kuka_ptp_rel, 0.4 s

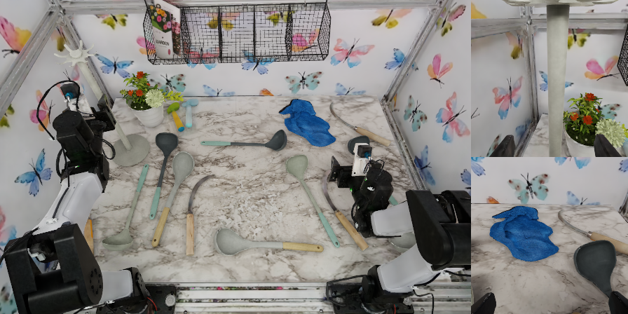R joints -2 93 15 63 0 -2, 377 -309 105, 97 -1 -24, 0 -100 2, 93. L joints 14 78 50 28 0 -1, 437 423 313, 97 26 -2, 26 -97 0, 60. Camera -106 31 835, 56 1 -83, 0 -100 -2

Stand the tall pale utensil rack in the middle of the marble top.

L: PTP_REL {A1 -0.22, A2 7.79, A3 0.87, A4 5.76, A5 -0.16, A6 -0.16}
L: GRIP(60.3)
